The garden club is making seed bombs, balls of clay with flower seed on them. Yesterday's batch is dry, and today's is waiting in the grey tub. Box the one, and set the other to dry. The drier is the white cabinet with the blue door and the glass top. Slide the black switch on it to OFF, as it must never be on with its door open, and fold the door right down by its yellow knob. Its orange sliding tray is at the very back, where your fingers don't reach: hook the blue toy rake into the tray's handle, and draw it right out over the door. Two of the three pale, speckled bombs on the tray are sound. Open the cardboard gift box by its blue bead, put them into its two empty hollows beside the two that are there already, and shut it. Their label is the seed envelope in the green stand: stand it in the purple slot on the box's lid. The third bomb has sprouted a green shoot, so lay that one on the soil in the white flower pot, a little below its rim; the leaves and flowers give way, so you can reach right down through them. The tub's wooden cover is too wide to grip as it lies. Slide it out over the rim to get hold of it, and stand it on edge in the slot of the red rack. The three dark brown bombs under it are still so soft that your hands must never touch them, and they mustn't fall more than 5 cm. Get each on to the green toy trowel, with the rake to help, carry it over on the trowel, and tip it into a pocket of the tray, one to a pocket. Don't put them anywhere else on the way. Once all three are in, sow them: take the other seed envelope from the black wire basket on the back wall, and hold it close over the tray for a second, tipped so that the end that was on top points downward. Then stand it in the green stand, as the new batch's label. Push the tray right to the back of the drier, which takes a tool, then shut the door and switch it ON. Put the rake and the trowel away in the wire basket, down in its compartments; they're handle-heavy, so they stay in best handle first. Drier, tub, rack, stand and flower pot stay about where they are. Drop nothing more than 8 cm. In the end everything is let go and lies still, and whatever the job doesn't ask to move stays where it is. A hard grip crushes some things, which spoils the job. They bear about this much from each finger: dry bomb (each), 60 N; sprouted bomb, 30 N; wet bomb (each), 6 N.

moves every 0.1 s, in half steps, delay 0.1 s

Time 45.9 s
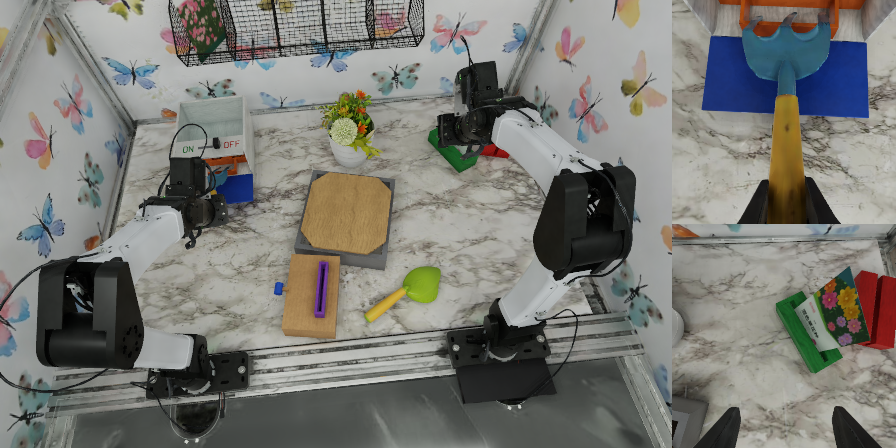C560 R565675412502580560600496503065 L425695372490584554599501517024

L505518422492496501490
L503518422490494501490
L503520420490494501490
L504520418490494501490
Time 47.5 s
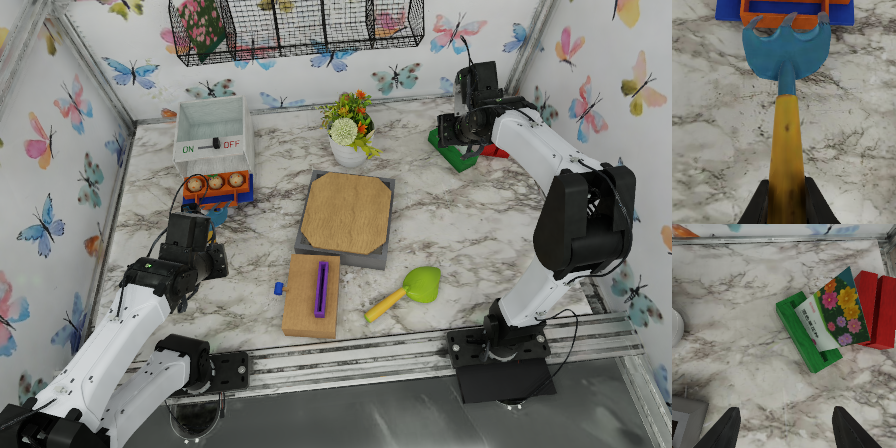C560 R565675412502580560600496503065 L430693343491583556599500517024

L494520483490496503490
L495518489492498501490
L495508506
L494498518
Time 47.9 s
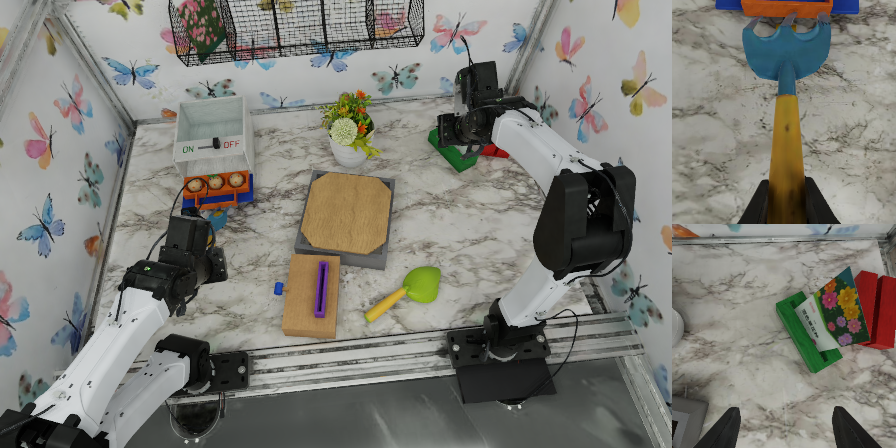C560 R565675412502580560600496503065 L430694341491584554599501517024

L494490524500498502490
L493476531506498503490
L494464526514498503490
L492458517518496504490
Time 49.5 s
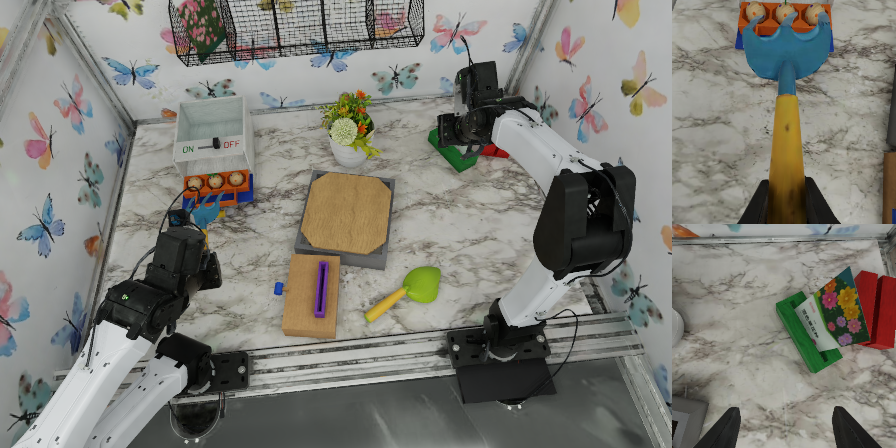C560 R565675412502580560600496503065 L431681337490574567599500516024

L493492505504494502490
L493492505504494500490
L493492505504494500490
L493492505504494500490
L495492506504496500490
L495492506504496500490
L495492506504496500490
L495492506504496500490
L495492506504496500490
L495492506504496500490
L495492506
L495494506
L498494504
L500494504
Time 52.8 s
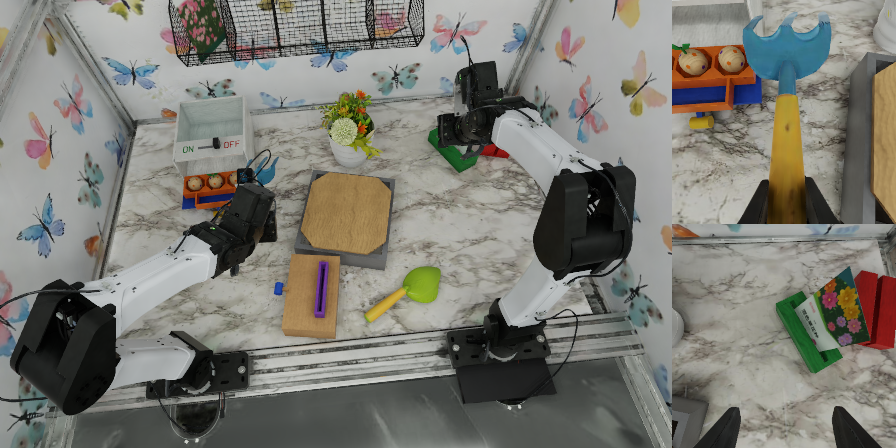C560 R565675412502580560600496503065 L455690368496570571600501505024

L522524564508510497490
L514526568511508495490
L510524561509506495490
L507538551506506497490
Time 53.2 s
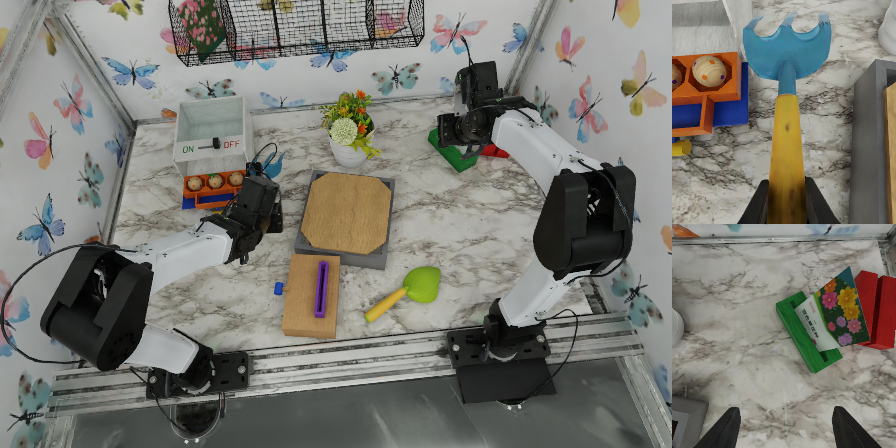C560 R565675412502580560600496503065 L455697377496570571600501504024

L510540543506506497490
L511530533506506497490
L508532521504504498490
L509528513504504498490
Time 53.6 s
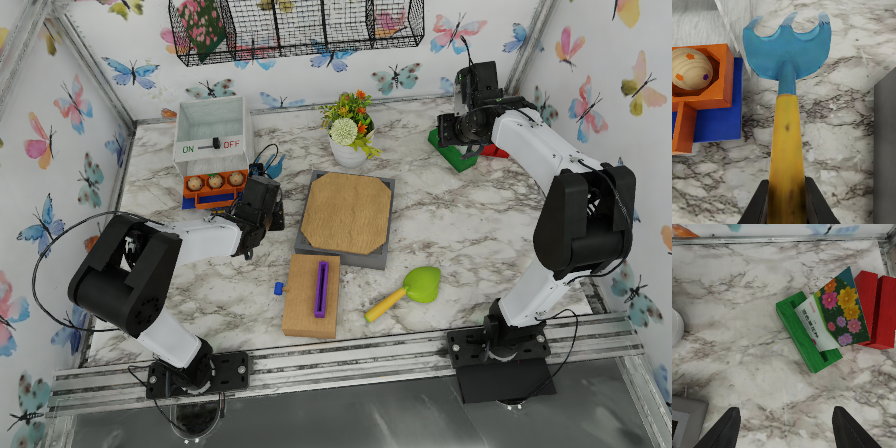C560 R565675412502580560600496503065 L455704382496570571600502504024

L507526509
L504534502
L502534498
L501534494
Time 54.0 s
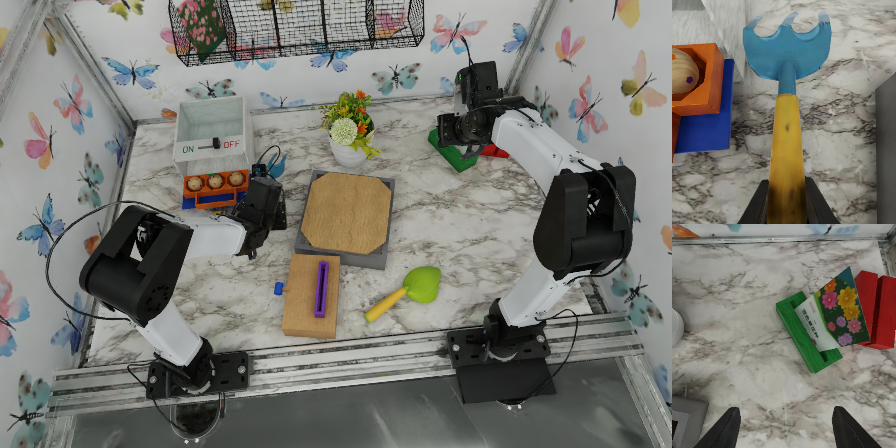C560 R565675412502580560600496503065 L456707384496569572600501504024

L497534488496504502490
L497530488496504502490
L497530488496504502490
L496536484494504501490
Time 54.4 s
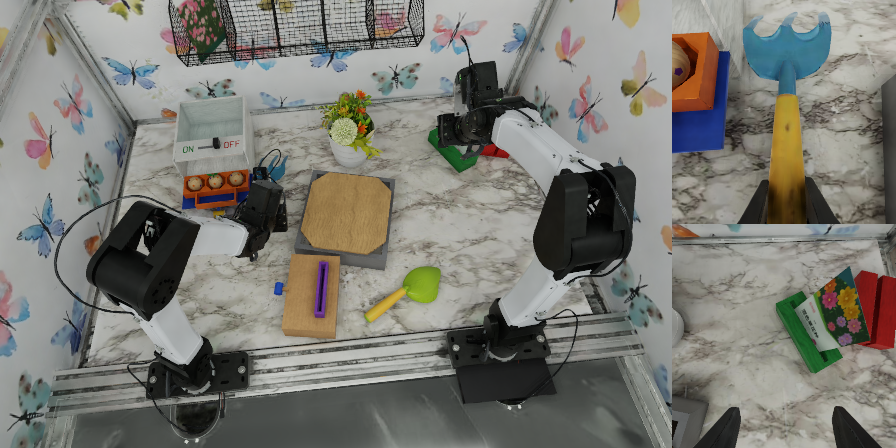C560 R565675412502580560600496503065 L456710385496569572600501505024

L496538482492504503490
L496536482492504503490
L499528486494504501490
L499522486496504502490
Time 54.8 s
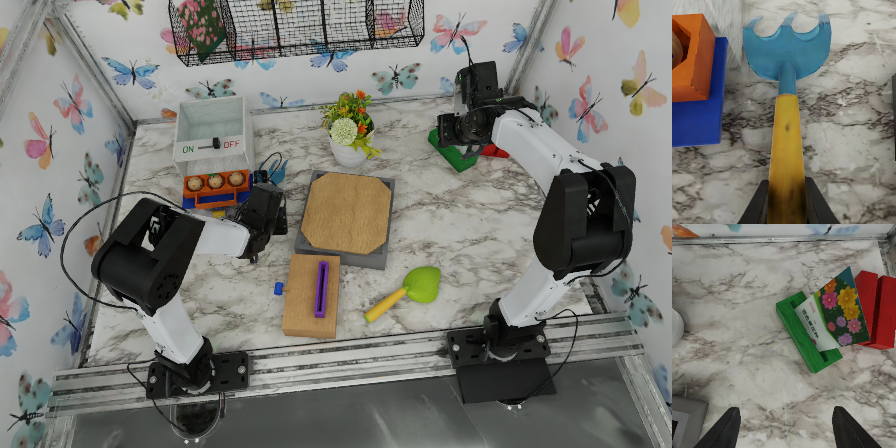C560 R565675412502580560600496503065 L455712384496570571600501505024

L499518486
L499518486496504502490
L499518486496504502490
L499518486496504502490
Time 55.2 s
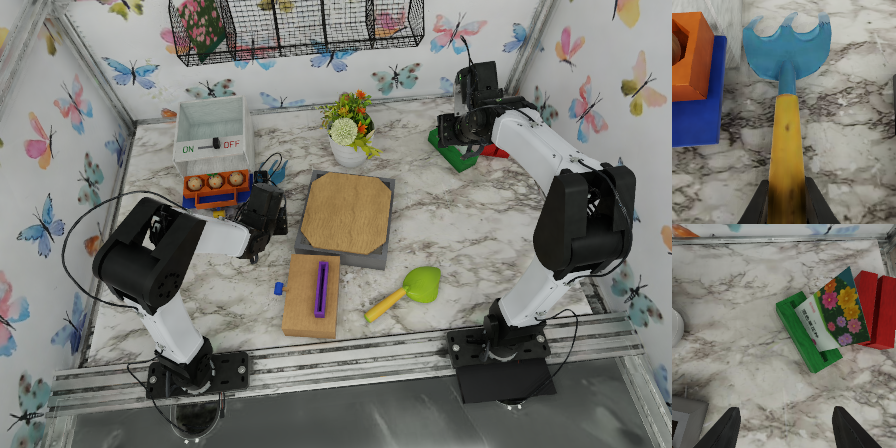C560 R565675412502580560600496503065 L455713384496570571600501505024

L499518486496504502490
L499520486496504502490
L499518486496504502490
L499516488496504502490
L501514490
L501512490
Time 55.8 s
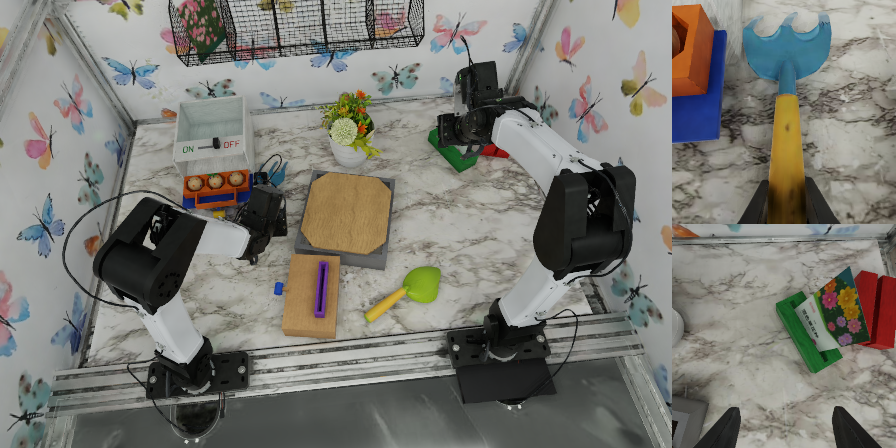C560 R565675412502580560600496503065 L455713383496570571600502505024

L501512490
L501514490
L501514490
L501512490
L501514490
L501514490
L501514490
L501514490
L501514490
L501512490
L501506494
hold
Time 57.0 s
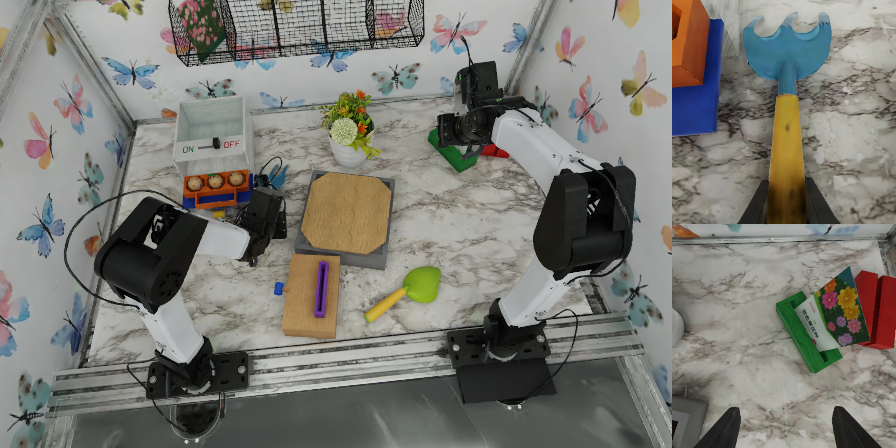C560 R565675412502580560600496503065 L455715382496571570600502504024

hold
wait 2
R500500500502500500490 L502500500500502500521
R500500500500500500490 L500500500500500500521
R500500500500500500494 L500500500500500500519
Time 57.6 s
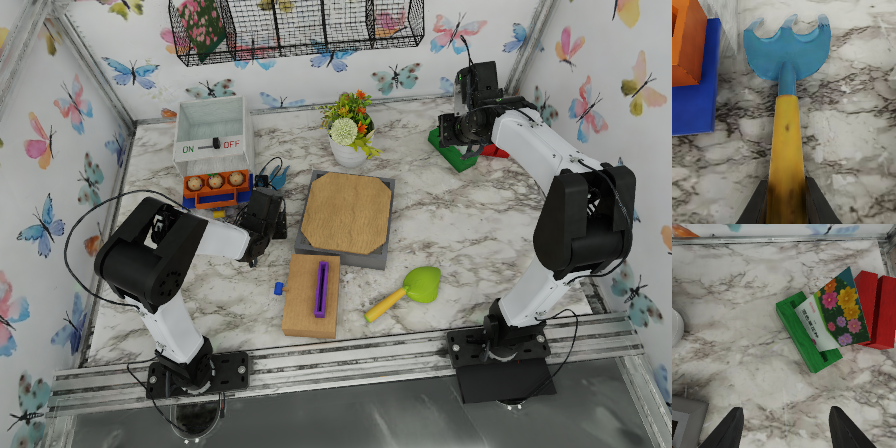C560 R565675412502580560600496503058 L455715382497571570600502503034

hold
L498504496
L498504496
L498504496
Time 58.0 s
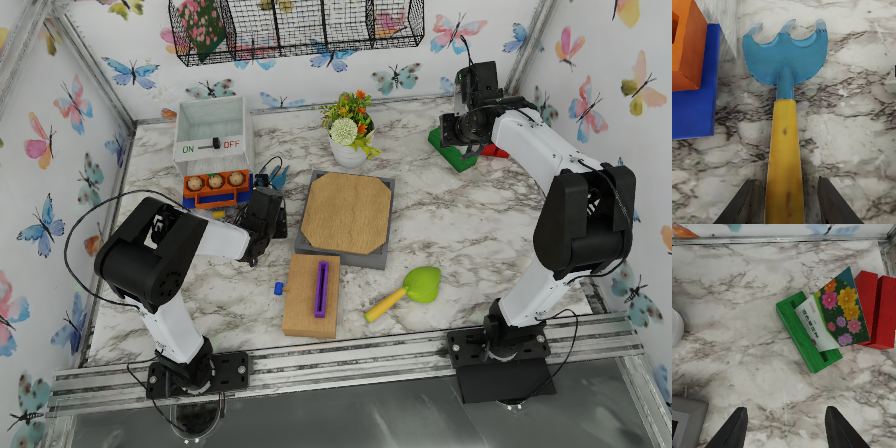C560 R565675412502580560600496503055 L455714383497570571600502503044

L499504494
L498504496
L498504496
R478502478498490498500 L495492486492500503500
R456504458494478497500 L490480479487500505500
R443506442492472495500 L488472473483500506500
R438498434492468495500 L494448481487502505500
R438494432492468495500 L497436490492502503500
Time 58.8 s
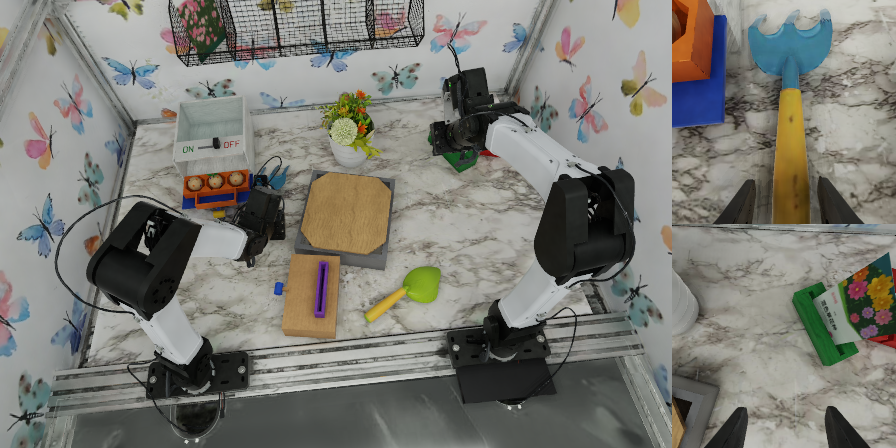C560 R559676407497581558599495512055 L454713380496573568600504502044

R447496439492470495500 L497440494492502501500
R448500435492470495500 L482444496490502501500
R446502431490470495500 L468446497488502501500
R450502435490472495500 L466450497488502499500
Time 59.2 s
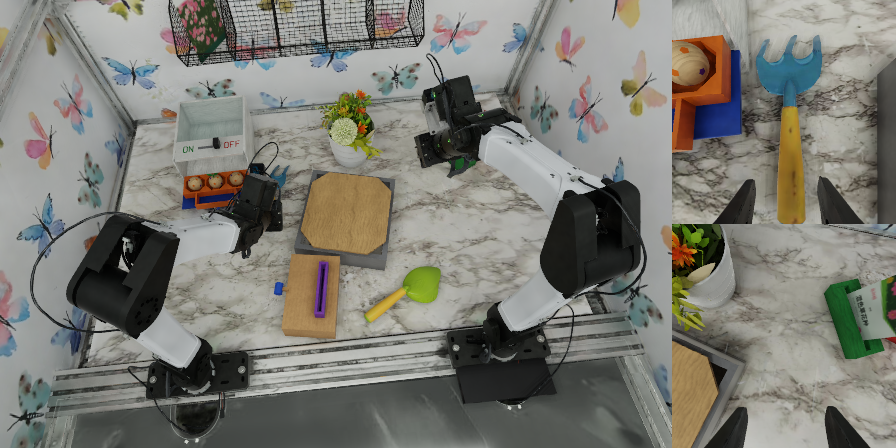C560 R549675399490583555596493527055 L453704381496574567600503502044

R446500435492470495500 L454452502488502499500
R446502433490470495500 L441456505486502497500
R452504435490472495500 L441464505488500499500
R450502435490472495500 L440462502488500499500
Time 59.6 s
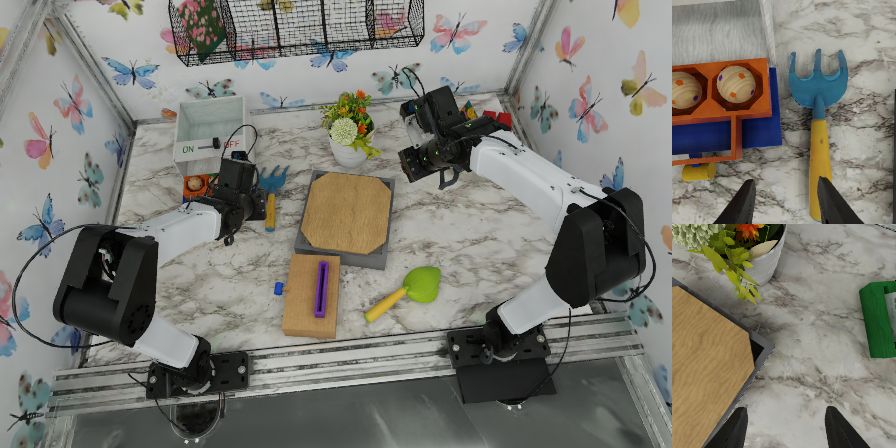C560 R539675390484585551590492542055 L444698383495577564600502505044

R450502435492472495500 L440460502486500497500
R454500437492472495500 L441460505488500497500
R455500440492474495500 L439454510492496497500
R459500442492476495500 L443456513494496497500
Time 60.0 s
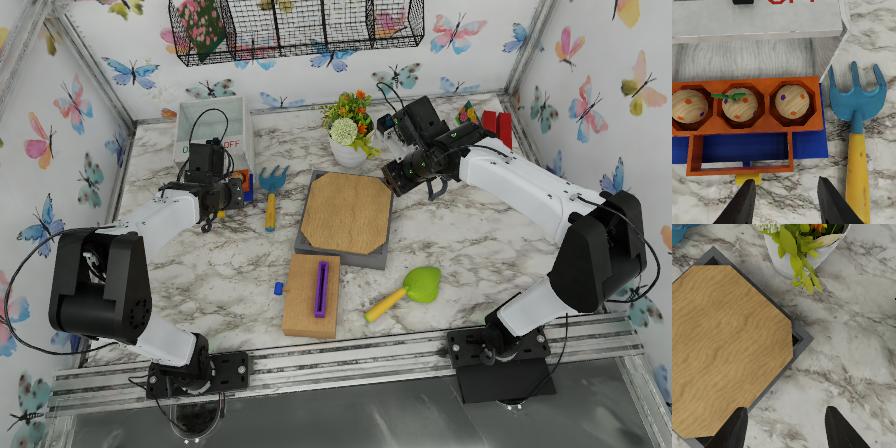C560 R529675382478586545583492555055 L432693386493579561600502509044

R455500442492474495500 L438454516496492498500
R468496455494480495500 L453464514498494498500
R462492452494478495500 L478484504
R453490447494474495500 L499500494492502499500
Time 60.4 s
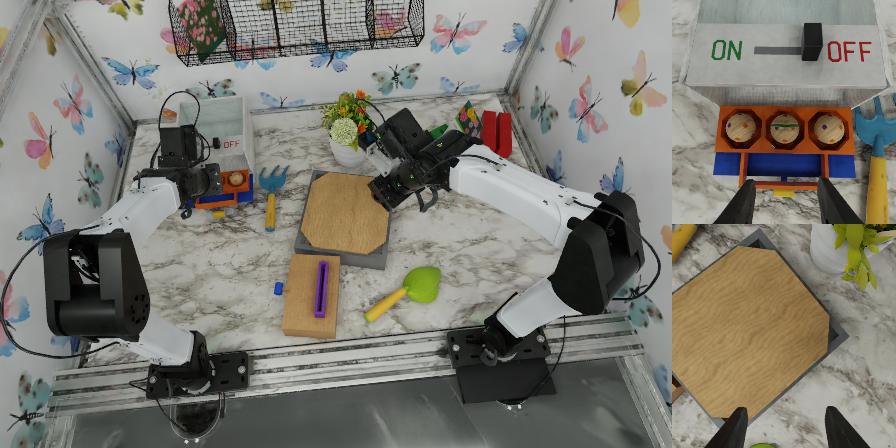C560 R522676374475588540576492565055 L422686390490578562599501514044

R447488449494472497500 L505504492492502499500
R443494446494470497500 L505500494494502499500
R443500444492470495500 L504496496
R449502447491472493500 L504496496
